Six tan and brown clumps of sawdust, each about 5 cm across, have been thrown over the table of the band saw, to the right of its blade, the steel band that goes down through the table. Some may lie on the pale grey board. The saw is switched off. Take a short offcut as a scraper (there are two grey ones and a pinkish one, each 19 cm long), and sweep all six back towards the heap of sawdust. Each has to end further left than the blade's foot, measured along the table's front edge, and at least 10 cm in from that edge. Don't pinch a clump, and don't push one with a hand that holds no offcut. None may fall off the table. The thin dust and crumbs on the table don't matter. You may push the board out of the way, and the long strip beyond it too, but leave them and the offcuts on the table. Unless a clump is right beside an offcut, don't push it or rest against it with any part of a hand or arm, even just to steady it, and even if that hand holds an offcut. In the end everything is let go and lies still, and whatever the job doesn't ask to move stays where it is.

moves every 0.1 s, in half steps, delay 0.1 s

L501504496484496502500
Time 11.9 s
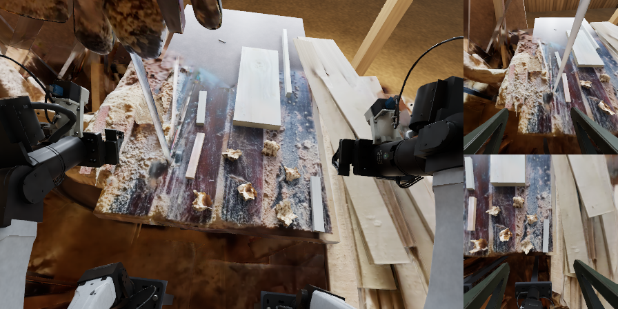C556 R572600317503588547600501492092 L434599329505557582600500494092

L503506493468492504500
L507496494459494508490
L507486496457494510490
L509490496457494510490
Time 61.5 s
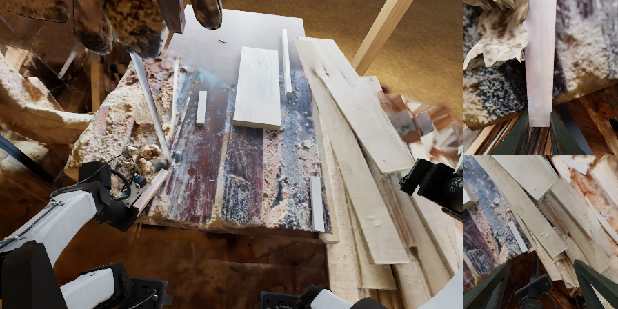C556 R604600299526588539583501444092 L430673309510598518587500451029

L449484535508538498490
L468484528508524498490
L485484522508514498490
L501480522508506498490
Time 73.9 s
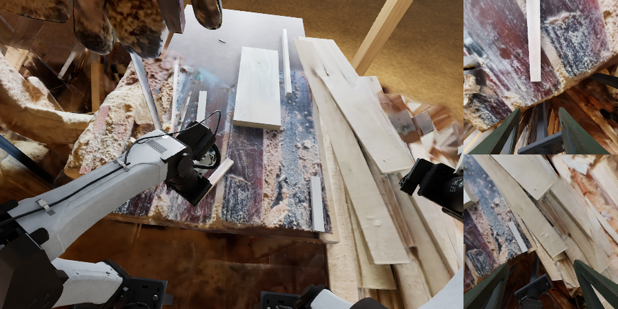C556 R604600299526588539583501444092 L482646318510598515581500441057

L508472506507500496500
L508472506509500494500
L508474508507500494500
L505482505505500497500
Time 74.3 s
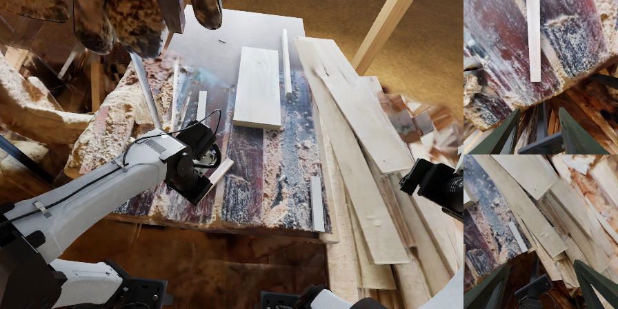C556 R604600299526588539583501444092 L482643319511598517581501441057

L505492503
hold
hold
hold
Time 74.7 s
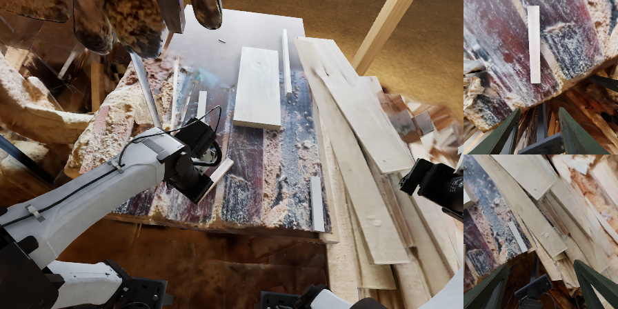C556 R604600299526588539583501444092 L483642319512598518581501441057

hold
hold
hold
hold
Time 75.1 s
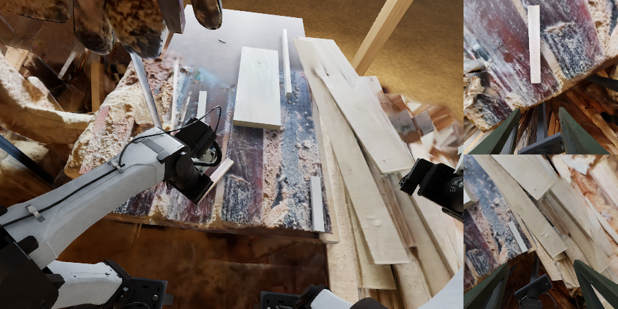C556 R604600299526588539583501444092 L483642319512598518581501441057

hold
hold
hold
hold
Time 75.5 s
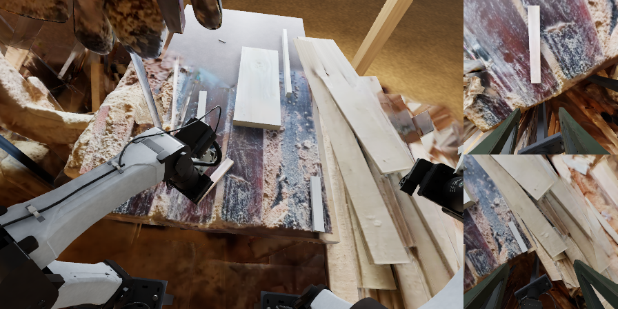C556 R604600299526588539583501444092 L483642319512598518581501441057

hold
hold
hold
hold
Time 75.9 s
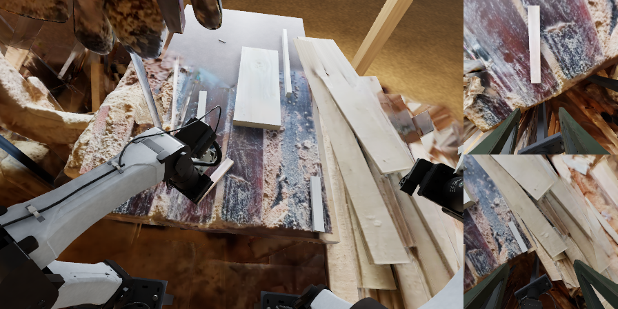C556 R604600299526588539583501444092 L483642319512598518581501441057

done
